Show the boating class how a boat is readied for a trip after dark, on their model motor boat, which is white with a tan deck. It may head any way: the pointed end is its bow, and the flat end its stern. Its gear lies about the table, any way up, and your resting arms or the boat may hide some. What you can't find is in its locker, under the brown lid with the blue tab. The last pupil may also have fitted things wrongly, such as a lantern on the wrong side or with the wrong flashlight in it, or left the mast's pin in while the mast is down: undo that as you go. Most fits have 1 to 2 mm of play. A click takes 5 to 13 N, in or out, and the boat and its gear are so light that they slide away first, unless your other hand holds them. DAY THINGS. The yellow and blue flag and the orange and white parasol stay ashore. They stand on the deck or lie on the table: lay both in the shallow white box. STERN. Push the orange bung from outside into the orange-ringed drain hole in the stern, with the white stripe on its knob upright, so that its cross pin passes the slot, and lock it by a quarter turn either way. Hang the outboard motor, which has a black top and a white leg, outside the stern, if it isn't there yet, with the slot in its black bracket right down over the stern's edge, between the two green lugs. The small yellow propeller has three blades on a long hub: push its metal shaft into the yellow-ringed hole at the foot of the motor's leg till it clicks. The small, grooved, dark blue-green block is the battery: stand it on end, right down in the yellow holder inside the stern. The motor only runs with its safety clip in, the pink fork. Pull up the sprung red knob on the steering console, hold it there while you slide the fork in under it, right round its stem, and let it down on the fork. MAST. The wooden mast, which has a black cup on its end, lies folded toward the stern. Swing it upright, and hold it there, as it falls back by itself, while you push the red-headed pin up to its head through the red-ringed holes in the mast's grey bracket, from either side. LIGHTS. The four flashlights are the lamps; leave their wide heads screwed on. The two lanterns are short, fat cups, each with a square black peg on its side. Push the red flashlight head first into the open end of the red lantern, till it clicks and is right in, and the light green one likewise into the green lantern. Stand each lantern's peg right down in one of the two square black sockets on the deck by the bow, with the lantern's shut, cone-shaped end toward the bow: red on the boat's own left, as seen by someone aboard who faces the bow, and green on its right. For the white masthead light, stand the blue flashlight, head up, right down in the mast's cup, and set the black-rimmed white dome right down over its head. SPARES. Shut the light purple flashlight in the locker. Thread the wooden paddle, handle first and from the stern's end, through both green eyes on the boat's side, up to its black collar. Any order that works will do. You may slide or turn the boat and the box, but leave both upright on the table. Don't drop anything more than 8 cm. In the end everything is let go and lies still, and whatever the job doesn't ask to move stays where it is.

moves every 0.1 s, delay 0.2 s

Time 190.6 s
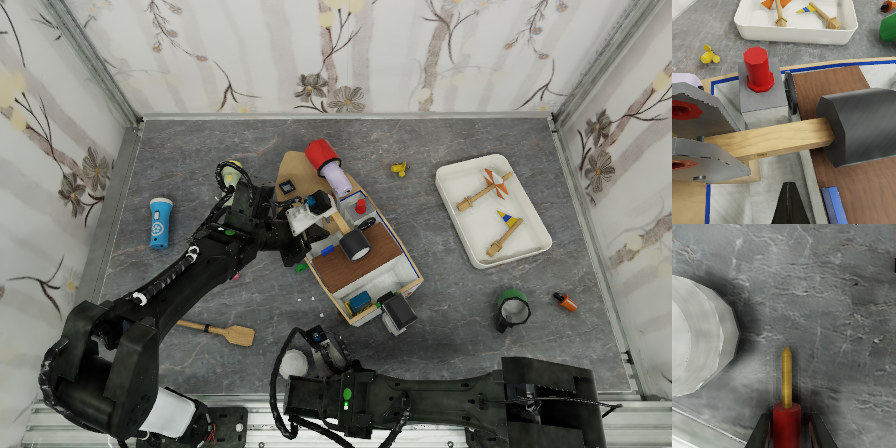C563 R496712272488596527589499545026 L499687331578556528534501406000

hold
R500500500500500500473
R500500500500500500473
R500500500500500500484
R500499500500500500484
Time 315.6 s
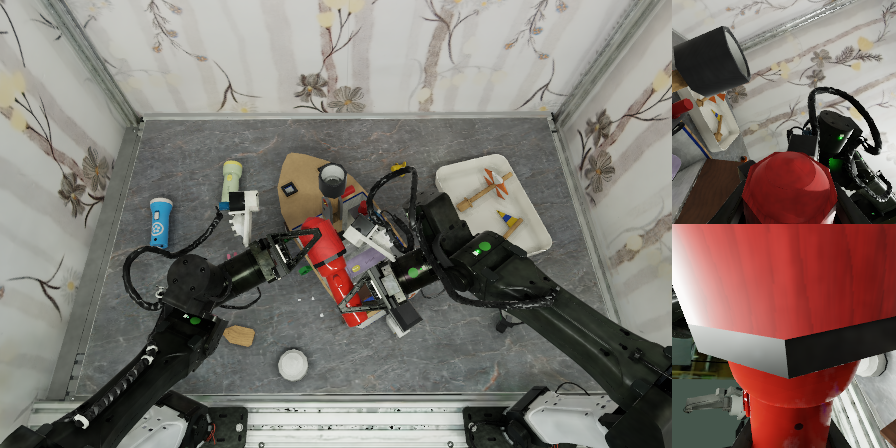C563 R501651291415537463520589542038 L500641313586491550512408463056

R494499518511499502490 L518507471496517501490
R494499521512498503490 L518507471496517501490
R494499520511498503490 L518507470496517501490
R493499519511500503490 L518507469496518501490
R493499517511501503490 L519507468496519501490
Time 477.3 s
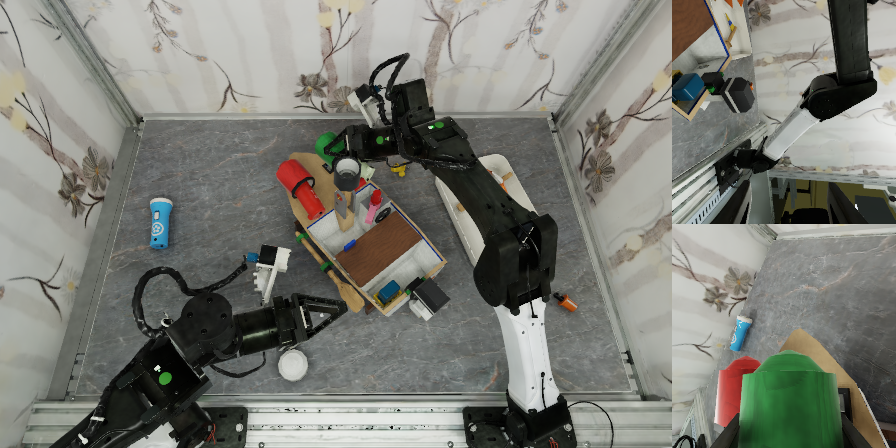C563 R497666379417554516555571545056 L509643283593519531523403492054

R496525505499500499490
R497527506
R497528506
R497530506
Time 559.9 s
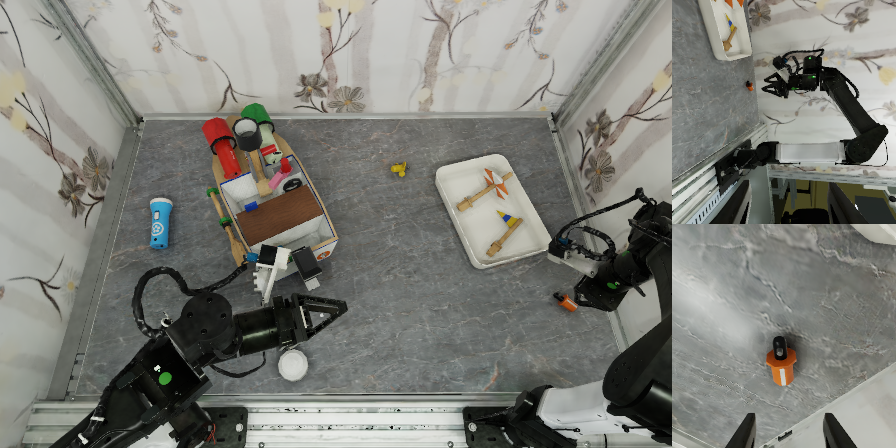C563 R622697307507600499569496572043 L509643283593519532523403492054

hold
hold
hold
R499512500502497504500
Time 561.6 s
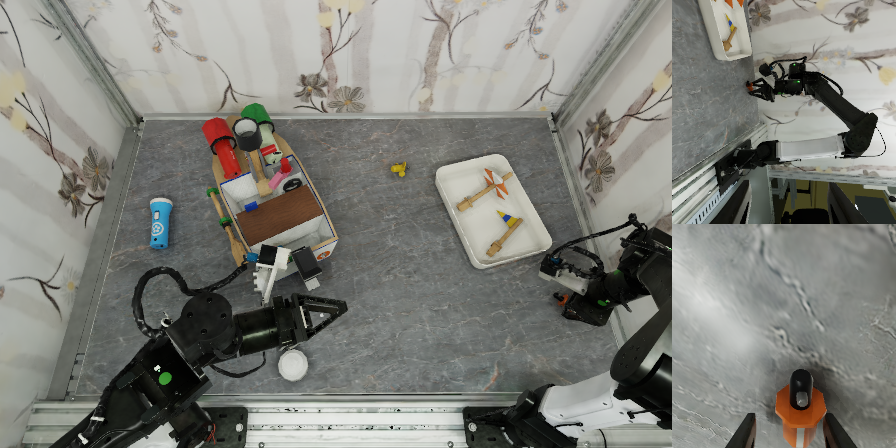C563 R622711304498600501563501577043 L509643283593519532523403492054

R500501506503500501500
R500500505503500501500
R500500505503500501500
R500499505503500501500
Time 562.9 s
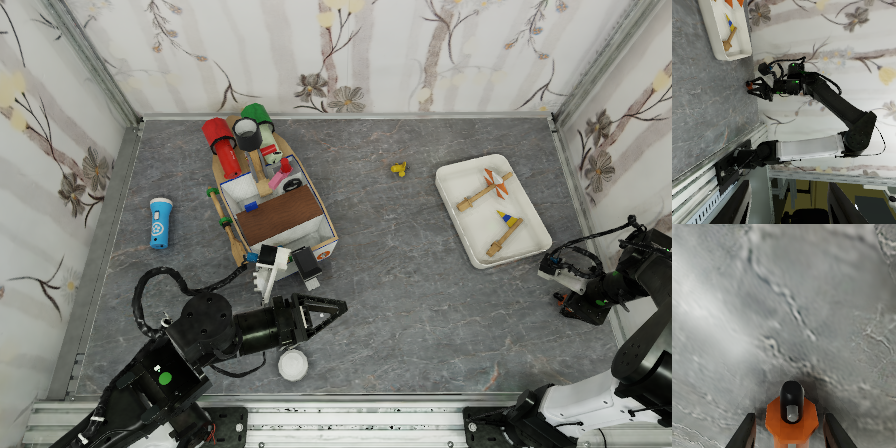C563 R622712306497600504563499577043 L509643283593519532523403492054

R500500500500500500478
R500500499500500500480
R500500499500500500480
R500500500500500500480
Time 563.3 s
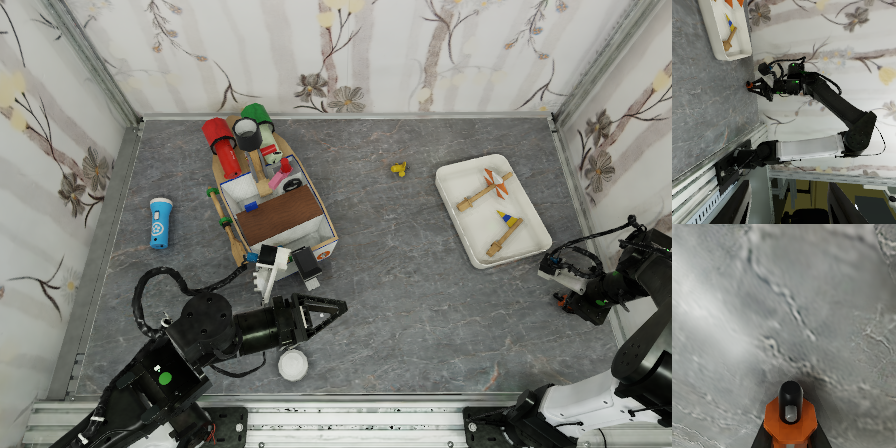C563 R622712306497600504563499577021 L509643283593519532523403492054

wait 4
R497486500
R494472501
R480462505
R469455511501501498490
R458462513
R456471509498504499490
R459477507497506499490
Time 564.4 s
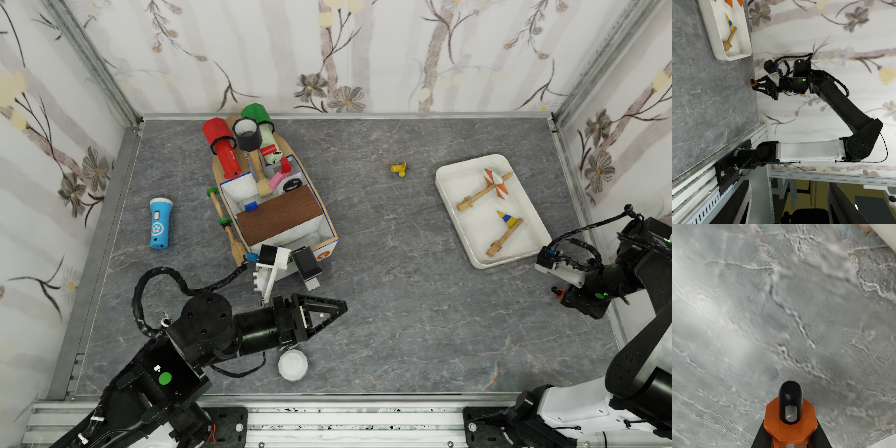C563 R616704308497600504561498579021 L509643283593519532523403492054

R475482504498507498490
R476482507500507497490
R472482509500507497490
R465480512501507496490
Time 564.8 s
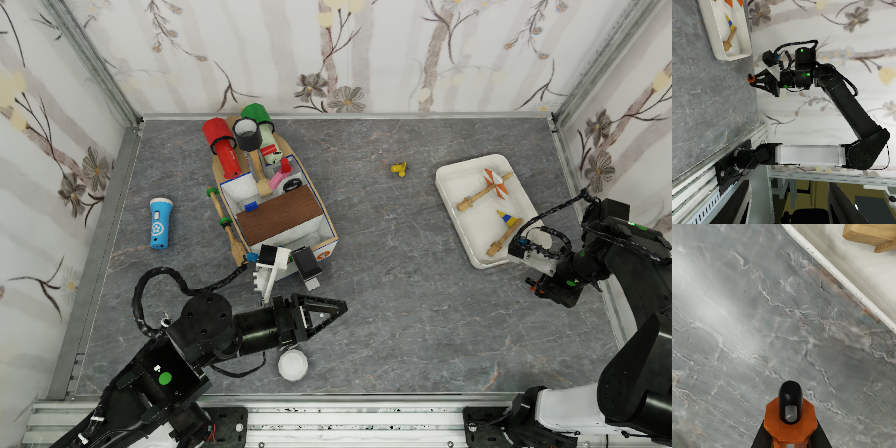C563 R602700310496600501560502580021 L509643283593519532523403492054

R474482510502506497490
R475483509502507497490
R473484510502508497490
R464483514502506496490
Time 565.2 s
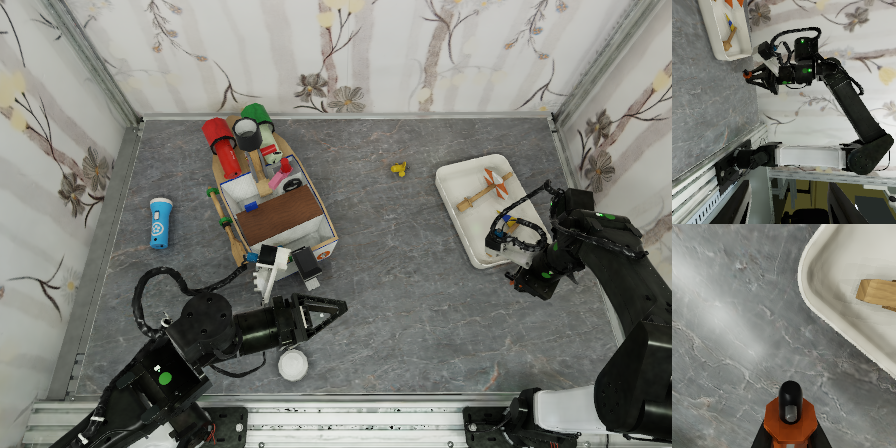C563 R592698313497600500561502579021 L509643283593519532523403492054

R473485512502506497490
R475488512501507497490
R472493511500508497490
R463494513499507497490
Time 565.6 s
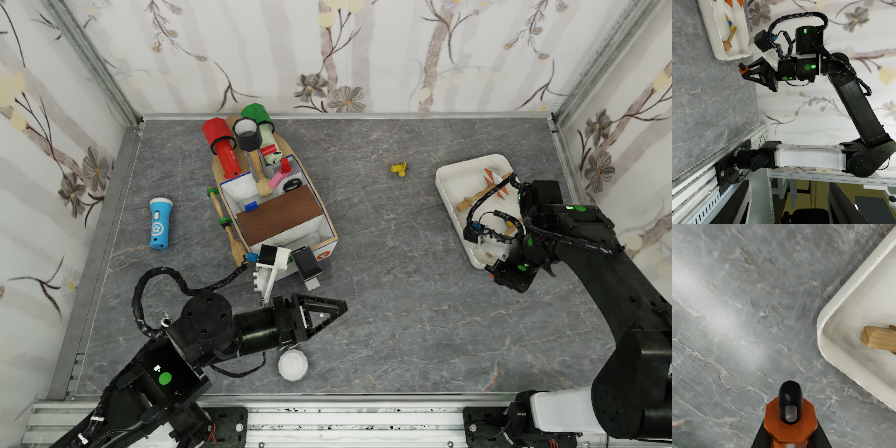C563 R581695316498600501562501579021 L509643283593519532523403492054

R472494511500505497490
R474494512501507497490
R472495512501507497490
R463496515501507497490
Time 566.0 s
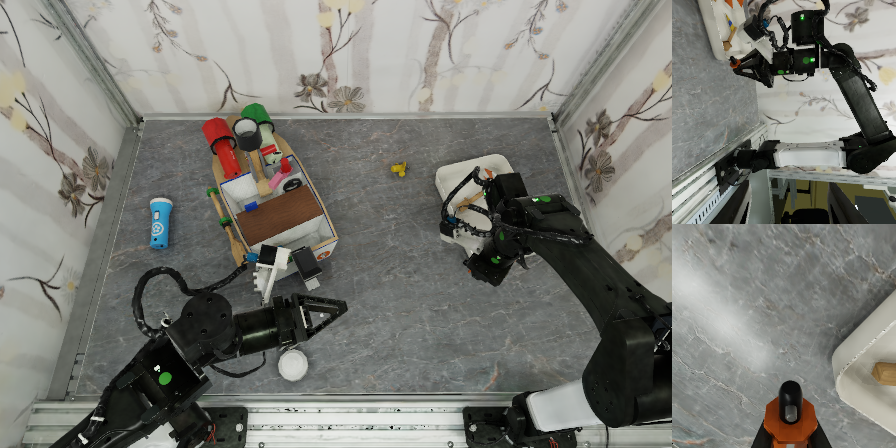C563 R570695319499600499563502578021 L509643283593519532523403492054

R471495512501505498490
R472497513501506498490
R470498513502506497490
R462500516502506497490
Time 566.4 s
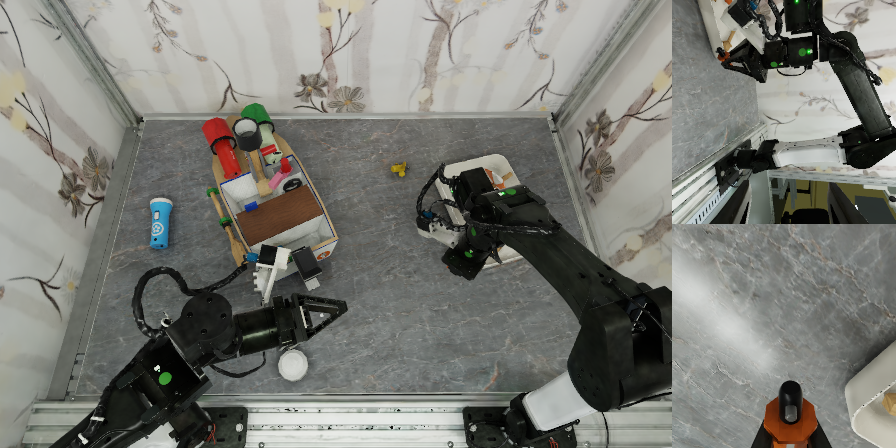C563 R560696321500600497564502577021 L509643283593519532523403492054

R470499512502504498490
R472499513502506498490
R470500515502506498490
R462503518502506498490
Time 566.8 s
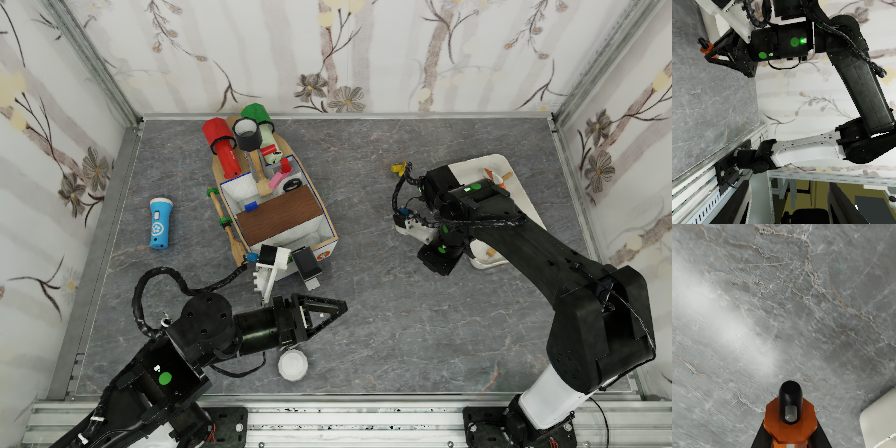C563 R549698324502600496566502575021 L509643283593519532523403492054

R470502512502504498490
R471504510502504498490
R472505512502505498490
R468506515503505498490
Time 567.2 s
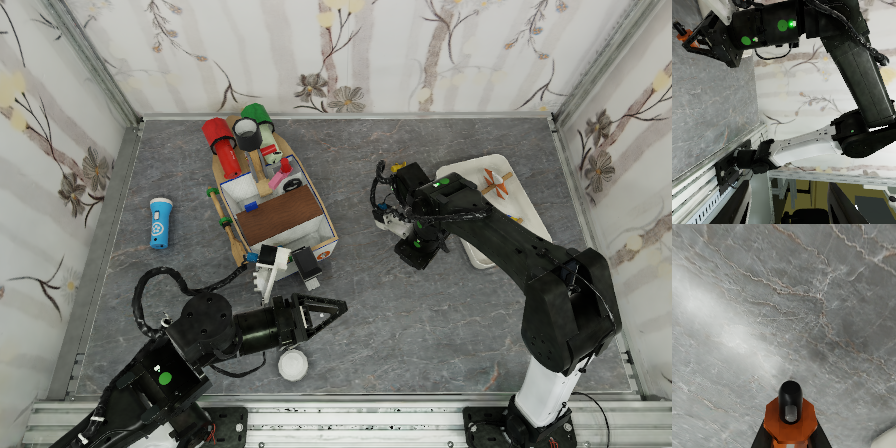C563 R539700327503600495567502575021 L509643283593519532523403492054

R476505511503504498490
R482507508503503499490
R487507509503504499490
R486509511503503500490
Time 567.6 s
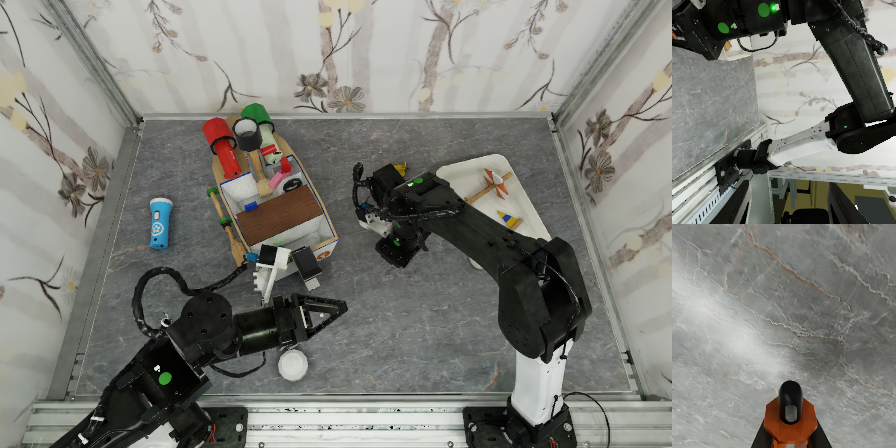C563 R531704329504600494568502573021 L509643283593519532523403492054

R487508511504503500490
R489506510504502500490
R491504510505502500490
R493505509505501500490
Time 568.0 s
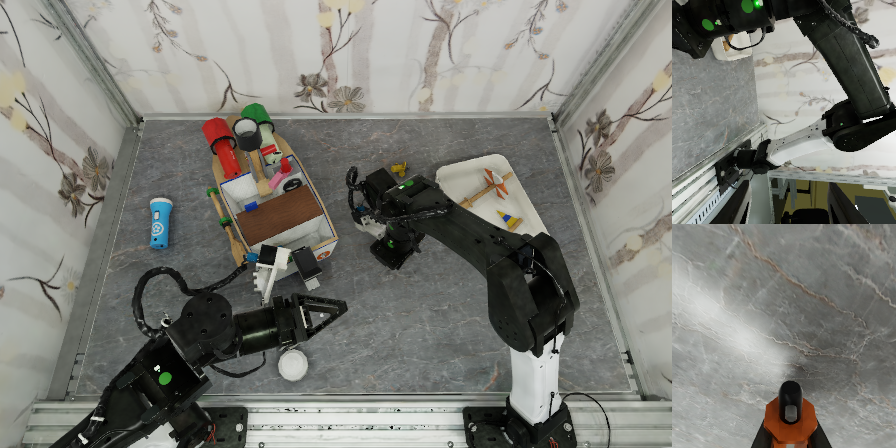C563 R529708329505600492569502572021 L509643283593519532523403492054

R494507508504501500490
R495508506504501500490
R497511504503501499490
R498509503
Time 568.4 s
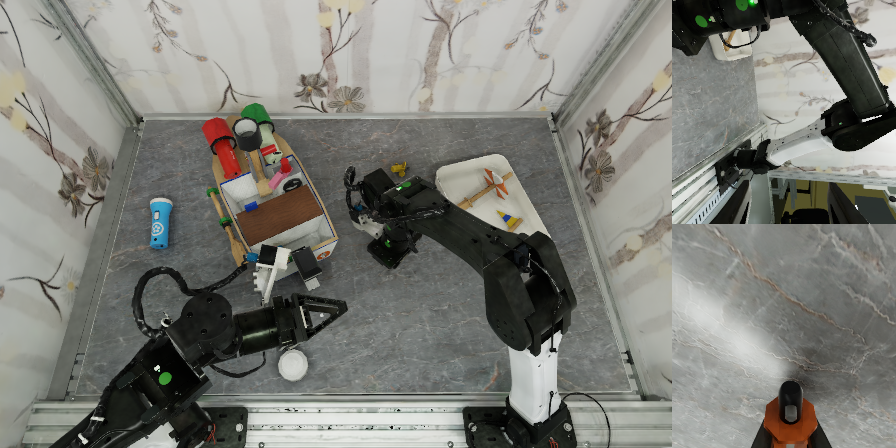C563 R528709331503600494570502572021 L509643283593519532523403492054

R497506504
R497503504
R497502503
R498502502
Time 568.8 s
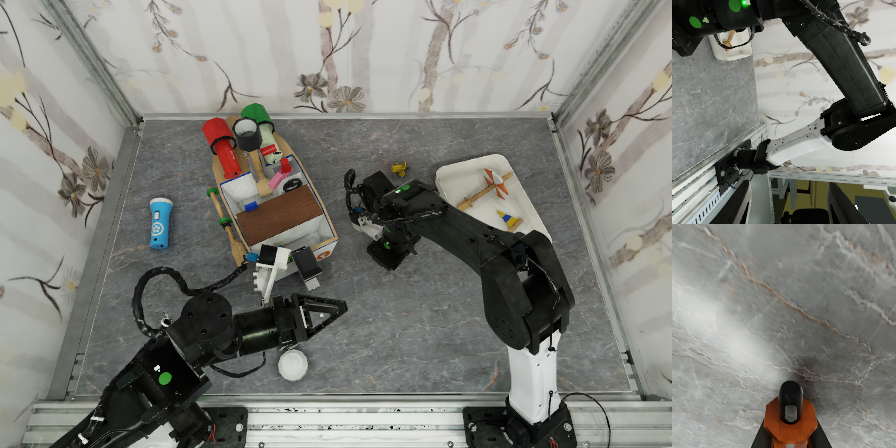C563 R528711331503600495570502572021 L509643283593519532523403492054

R498502502
R499502502
R500502502
hold
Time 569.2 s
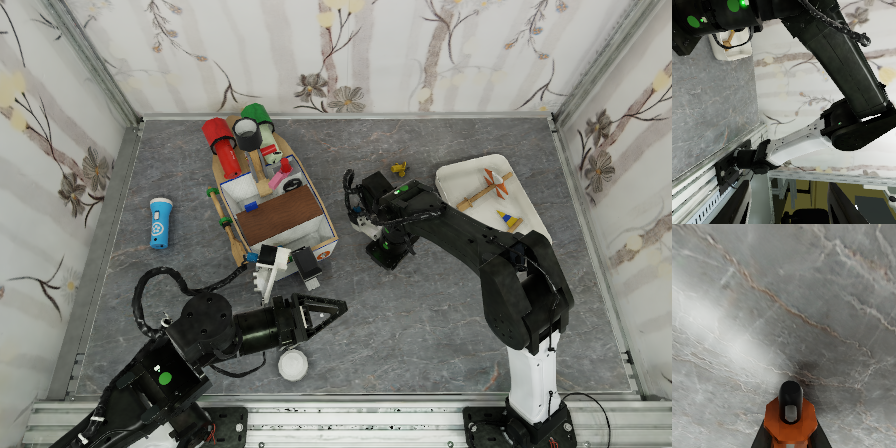C563 R527712331503600496570501572021 L509643283593519532523403492054

hold
hold
R500500500500500500515
R500499500499500500515
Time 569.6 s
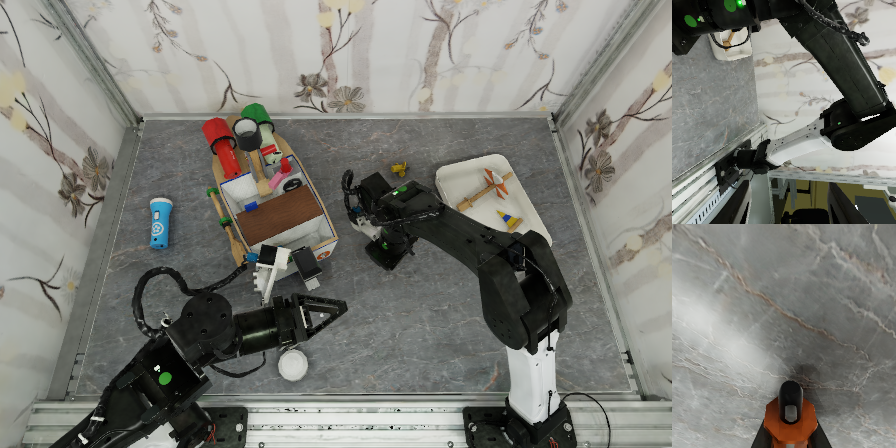C563 R527712332504600497570499571021 L509643283593519532523403492054

R499499499499500500514
R499499500
R499498500
R499498500
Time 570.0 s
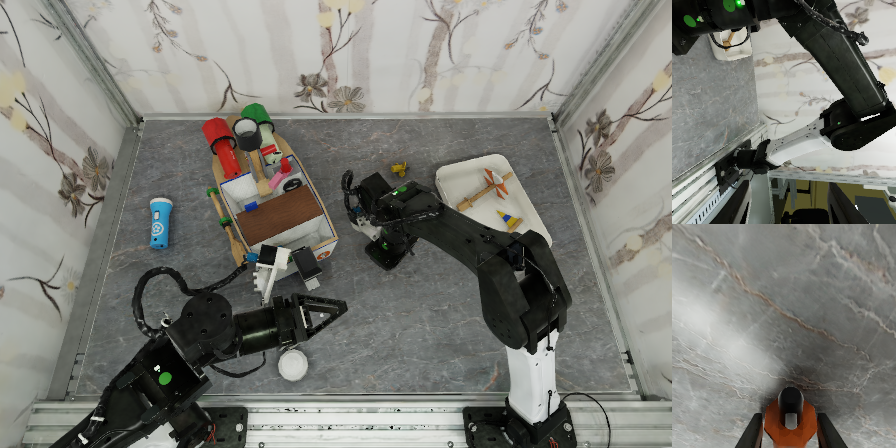C563 R528713332505600496570499571035 L509643283593519532523403492054

R499497501
R499497501
R499498501
hold
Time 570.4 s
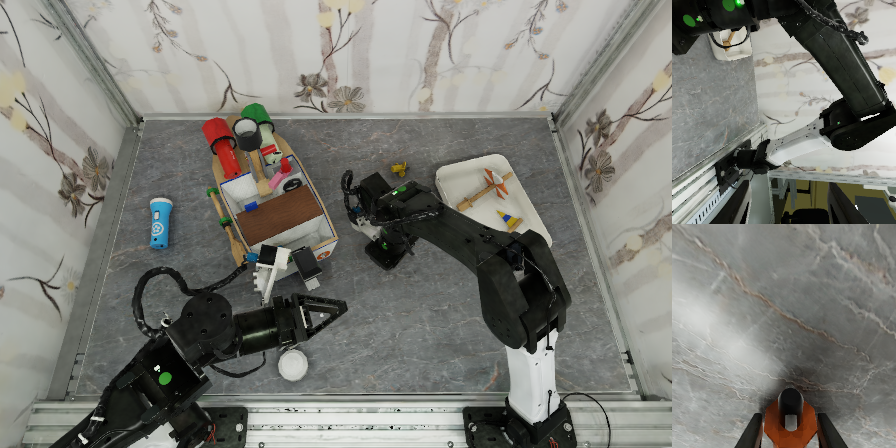C563 R527712332505600496570499571035 L509643283593519532523403492054

hold
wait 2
R500486500
R501473500
R502466499502500502500
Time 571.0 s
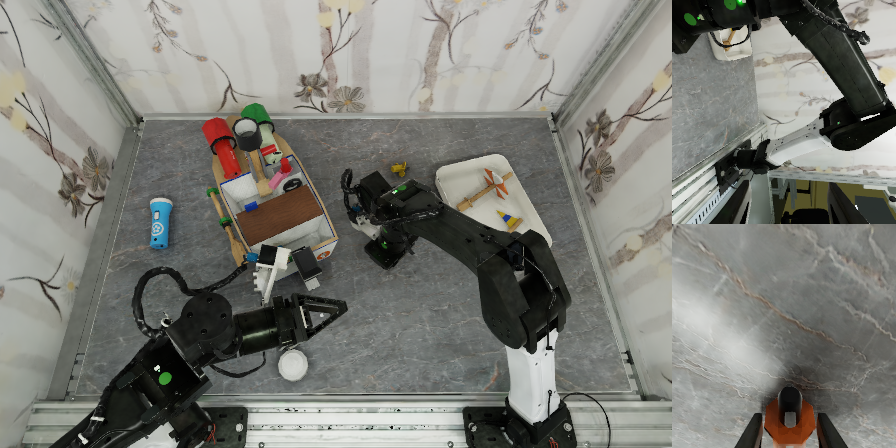C563 R527712332505600496570499571035 L509643283593519532523403492054

R505464497504501504500
R509471493508501508508
R509476492513500513508
R509486491516500517505
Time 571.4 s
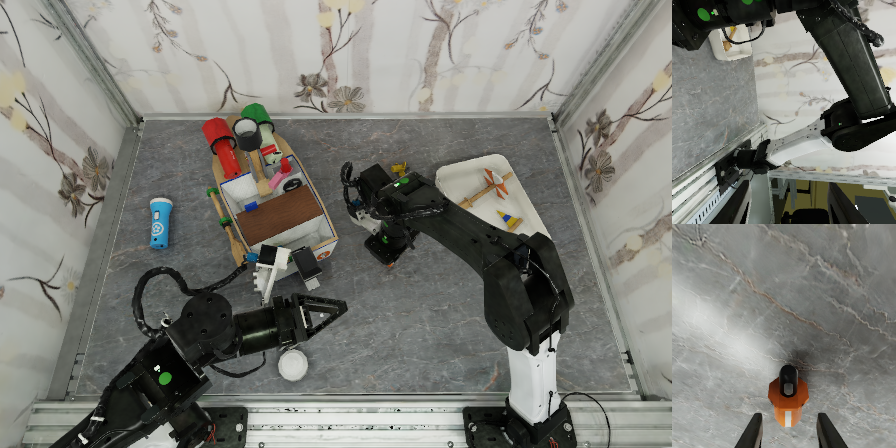C563 R527706332504600497570499571037 L509643283593519532523403492054

R505491500520500520500
R501493506523500523500
R497492510525499524500
R496489511526498525500
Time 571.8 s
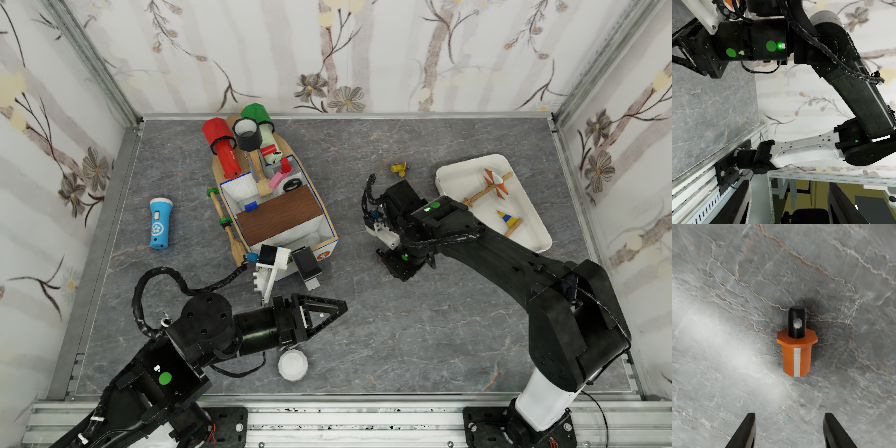C563 R533704324492599508572500569043 L509643283593519532523403492054

R495487513527498525500
R495486512528498525500
R495484512528498525500
R495483511529497525500
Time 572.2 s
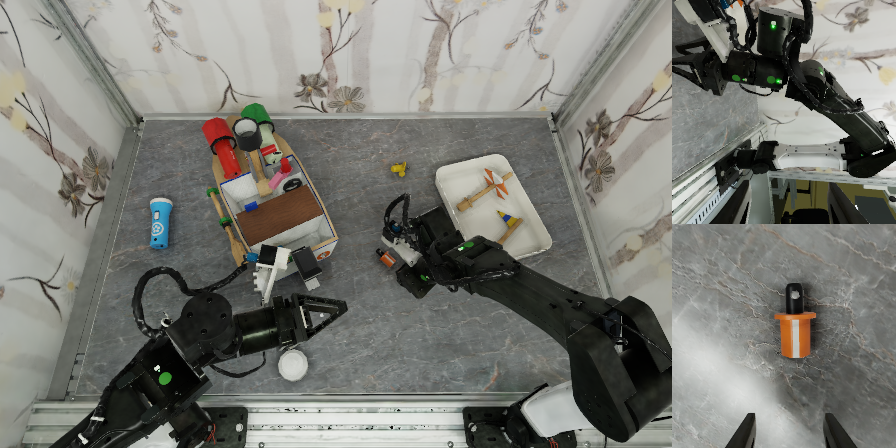C563 R536706322476594523573502569043 L509643283593519532523403492054

R495480512530497525500
R495478512530497525500
R495476512531497525500
R495474512531498525500
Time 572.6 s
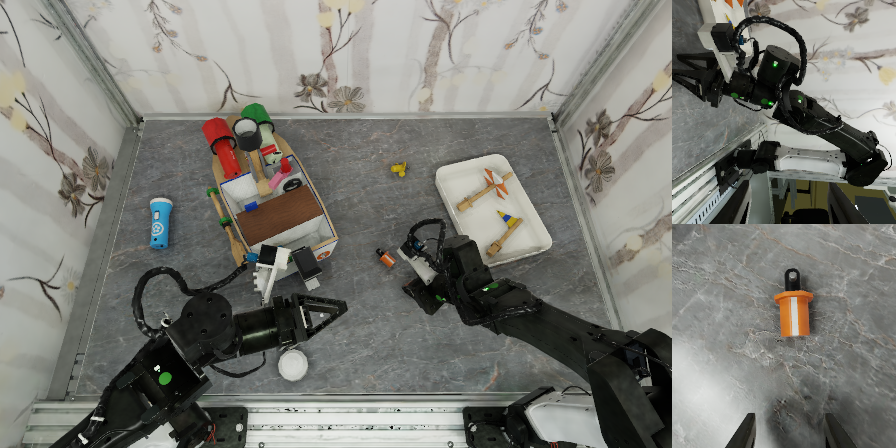C563 R539708319460583538573504568043 L509643283593519532523403492054

R495472511530498524500
R493469513526498520500
R490471515522498516500
R489473515519498512500
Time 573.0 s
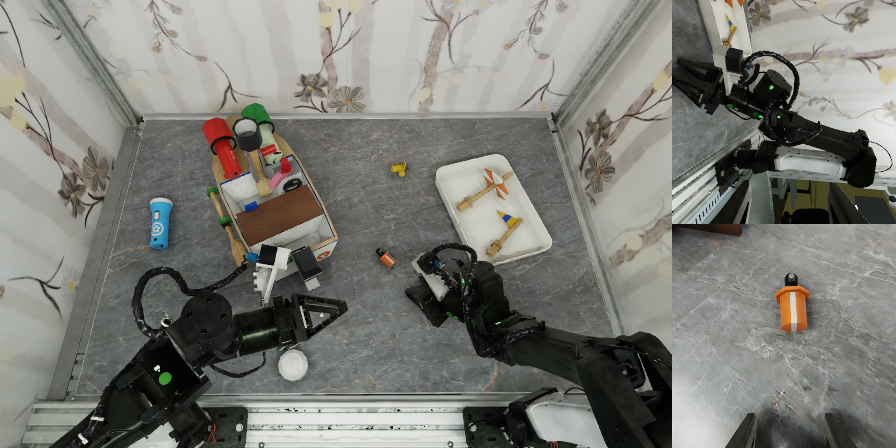C563 R540709318447567552572504569043 L509643283593519532523403492054

R489478514516499511500
R490482511514499510500
R492483508512499509500
R494481506511499507500
